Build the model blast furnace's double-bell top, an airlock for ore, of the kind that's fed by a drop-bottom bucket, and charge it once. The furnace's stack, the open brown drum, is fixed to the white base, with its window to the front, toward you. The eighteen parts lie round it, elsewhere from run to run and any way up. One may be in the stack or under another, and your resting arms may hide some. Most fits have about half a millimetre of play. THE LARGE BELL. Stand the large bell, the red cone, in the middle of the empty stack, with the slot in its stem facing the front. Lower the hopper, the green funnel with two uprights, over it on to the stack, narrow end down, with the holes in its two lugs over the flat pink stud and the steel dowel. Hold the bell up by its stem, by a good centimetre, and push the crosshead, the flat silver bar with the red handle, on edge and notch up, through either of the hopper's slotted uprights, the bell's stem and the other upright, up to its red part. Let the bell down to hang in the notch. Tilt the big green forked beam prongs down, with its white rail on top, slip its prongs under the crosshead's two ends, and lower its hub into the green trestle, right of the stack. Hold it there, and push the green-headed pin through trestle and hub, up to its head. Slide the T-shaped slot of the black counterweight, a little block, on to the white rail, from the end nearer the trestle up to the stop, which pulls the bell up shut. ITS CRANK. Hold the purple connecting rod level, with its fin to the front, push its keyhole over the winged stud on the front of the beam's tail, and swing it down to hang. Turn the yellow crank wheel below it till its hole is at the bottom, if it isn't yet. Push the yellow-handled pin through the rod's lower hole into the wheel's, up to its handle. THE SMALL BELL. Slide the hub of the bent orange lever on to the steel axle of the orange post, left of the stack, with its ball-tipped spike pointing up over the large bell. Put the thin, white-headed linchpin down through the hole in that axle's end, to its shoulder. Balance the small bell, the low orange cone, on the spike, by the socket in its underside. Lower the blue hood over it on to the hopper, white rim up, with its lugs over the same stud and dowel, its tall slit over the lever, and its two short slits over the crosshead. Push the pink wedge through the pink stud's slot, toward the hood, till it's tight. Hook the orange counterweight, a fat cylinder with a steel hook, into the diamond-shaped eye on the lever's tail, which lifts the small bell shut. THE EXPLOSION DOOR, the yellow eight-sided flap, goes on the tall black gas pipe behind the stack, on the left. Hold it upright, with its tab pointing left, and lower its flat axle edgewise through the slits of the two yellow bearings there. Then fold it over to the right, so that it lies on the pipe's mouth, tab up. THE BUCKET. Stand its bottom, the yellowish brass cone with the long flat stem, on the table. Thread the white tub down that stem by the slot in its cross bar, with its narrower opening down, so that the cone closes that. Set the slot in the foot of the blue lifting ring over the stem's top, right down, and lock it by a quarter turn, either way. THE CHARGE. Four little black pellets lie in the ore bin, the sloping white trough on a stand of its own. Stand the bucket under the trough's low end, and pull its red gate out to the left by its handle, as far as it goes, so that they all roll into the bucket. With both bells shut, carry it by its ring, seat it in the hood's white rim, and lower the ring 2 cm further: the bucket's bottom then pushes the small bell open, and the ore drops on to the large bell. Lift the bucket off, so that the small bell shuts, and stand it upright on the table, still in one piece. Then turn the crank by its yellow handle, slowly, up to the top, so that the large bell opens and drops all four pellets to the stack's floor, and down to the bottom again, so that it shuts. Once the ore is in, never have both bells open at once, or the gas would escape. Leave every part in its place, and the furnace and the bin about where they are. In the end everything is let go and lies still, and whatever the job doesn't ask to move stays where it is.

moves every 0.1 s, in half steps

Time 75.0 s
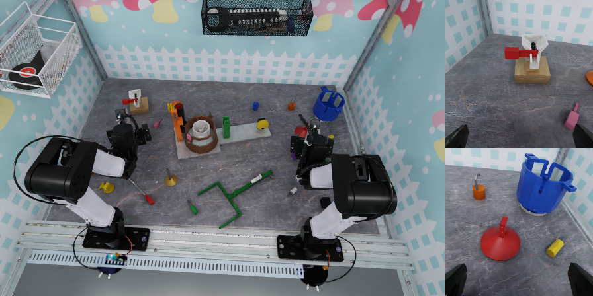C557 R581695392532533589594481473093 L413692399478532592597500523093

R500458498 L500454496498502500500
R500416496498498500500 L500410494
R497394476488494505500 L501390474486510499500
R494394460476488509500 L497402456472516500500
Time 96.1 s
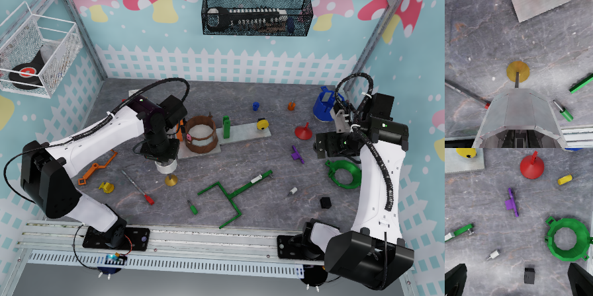C557 R576659355497586551600499507093 L455679352501600506599500483010

L496502500
L496498502
L496496500
L496492502
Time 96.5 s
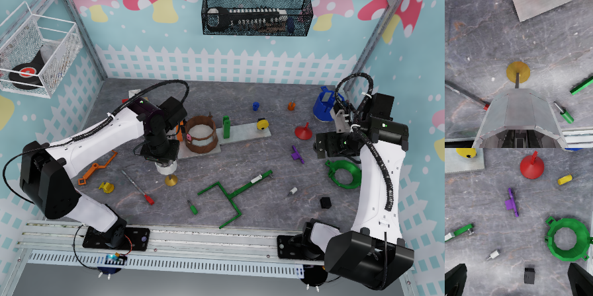C557 R576659355497586551600499507093 L455680352501600506599500484010

L496492502
L496492502
L496492502
L496492502
L498492500
L498492500
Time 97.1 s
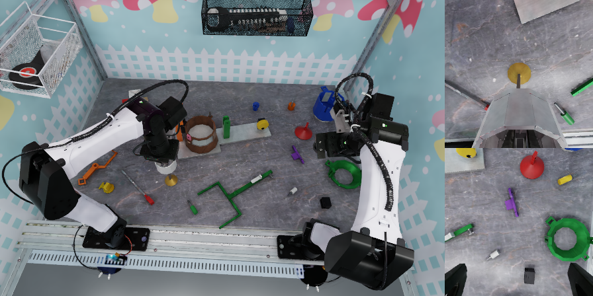C557 R576659355497586551600499507093 L454680352501600507599500485010

L500494500
L498494500
L500494500
L500494498
L500494500
L500494500
L500496498
L500496498
L500494498
L500496498
L498514502500500498500
L494546504502498494500
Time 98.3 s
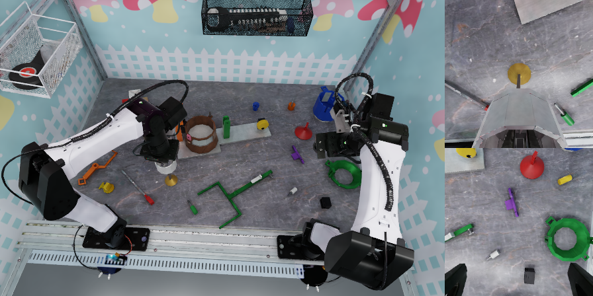C557 R576659355497586551600499507093 L454681352501600508599500485010

L492564504502496494500
L496548506502498494500
L509518514504500492500
L513500515503500490500
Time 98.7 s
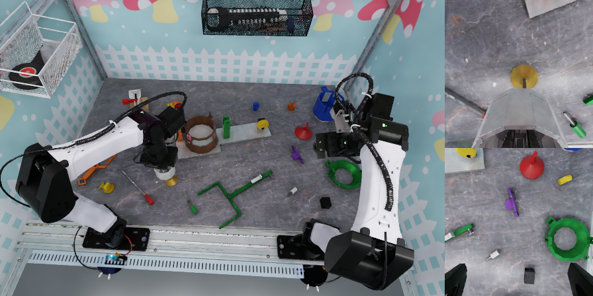C557 R576659355497586551600499507093 L452688351501600508599500487010

L508498508502502492500
L506500502
L504500500
hold
